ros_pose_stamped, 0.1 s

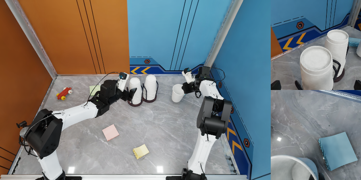R 529 -371 111, 57 28 -77, 35 -93 -8, 6. L 455 -19 214, 78 -55 -30, -58 -82 -2, 93. Camera -129 -60 878, 64 0 -77, 0 -100 0
right_pose: {position: {x: 0.5285, y: -0.3706, z: 0.1111}, orientation: {x: -0.928, y: -0.156, z: -0.325, w: 0.095}}
right_gripper: {position: 0.0063}
left_pose: {position: {x: 0.4548, y: -0.0193, z: 0.2139}, orientation: {x: 0.767, y: -0.250, z: 0.566, w: 0.173}}
left_gripper: {position: 0.0926}

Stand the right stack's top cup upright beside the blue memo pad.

right_pose: {position: {x: 0.5255, y: -0.3685, z: 0.0932}, orientation: {x: -0.928, y: -0.162, z: -0.315, w: 0.116}}
right_gripper: {position: 0.0000}
left_pose: {position: {x: 0.4580, y: -0.0240, z: 0.2005}, orientation: {x: 0.775, y: -0.253, z: 0.551, w: 0.177}}
left_gripper: {position: 0.0934}
